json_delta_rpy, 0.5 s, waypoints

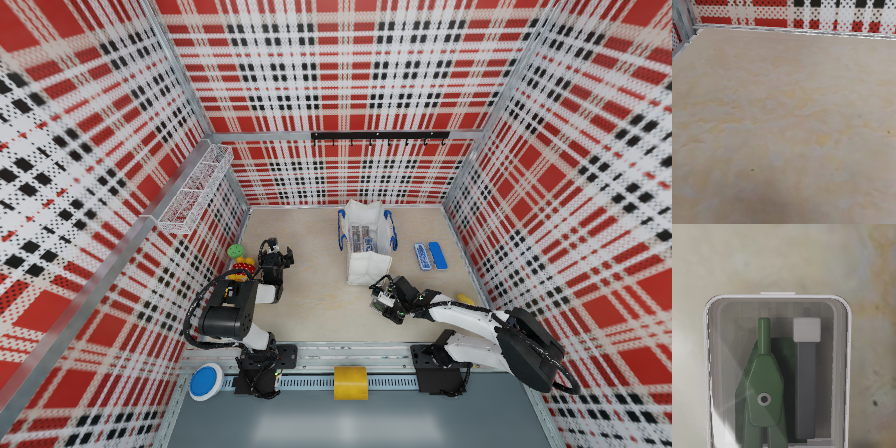R 162 -142 19, 21 31 -93, 85 -53 1, 49. L 388 321 108, 93 19 -32, 19 -98 -3, 91. Camera -122 58 895, 64 0 -77, 0 -100 -1

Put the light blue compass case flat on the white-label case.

{"right": {"position": {"x": -2.0, "y": -0.6, "z": -1.2}, "rotation": {"roll": 0.1, "pitch": 0.5, "yaw": 0.6}, "grip": 0.68}, "left": {"rotation": {"roll": 0.0, "pitch": -0.1, "yaw": 0.0}}}
